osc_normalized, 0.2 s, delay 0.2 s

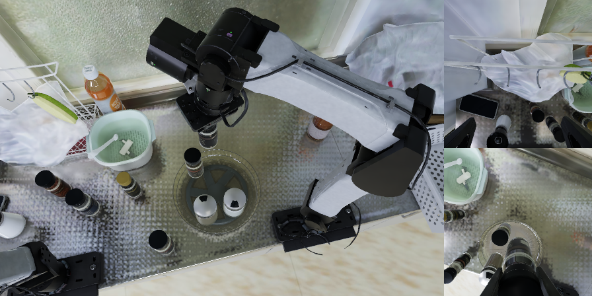R 201 -88 245, 25 11 -96, 36 -93 -1, 37. L 280 361 299, 46 1 -89, 0 -100 -1, 95. Camera -107 -55 742, 43 -9 -90, -21 -98 0

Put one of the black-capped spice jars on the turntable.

[-0.118, 0.117, -0.117, -0.001, -0.004, 0.072, 1.00, 0.000, 0.000, 0.000, 0.000, 0.000, 0.000, -1.00]
